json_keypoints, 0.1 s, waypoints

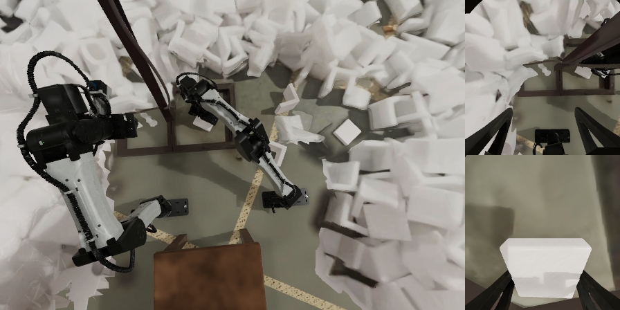R 386 61 14, 0 2 -100, -49 -87 -2, 80. L 279 303 296, 46 0 -89, -2 -100 -2, 94. Camera 55 2 876, 17 -5 -98, -8 -100 4
{"right": {"points": [386.0, 59.3, 134.1, 410.8, 105.2, 14.9, 361.6, 17.5, 13.4]}, "left": {"points": [224.8, 302.3, 402.7, 278.0, 245.7, 294.9, 280.8, 359.6, 296.7]}}

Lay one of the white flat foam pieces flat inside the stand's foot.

{"right": {"points": [383.1, 60.3, 133.3, 406.5, 102.7, 13.1, 358.2, 17.6, 13.5]}, "left": {"points": [224.7, 302.2, 402.8, 277.9, 245.7, 295.0, 280.7, 359.6, 296.9]}}
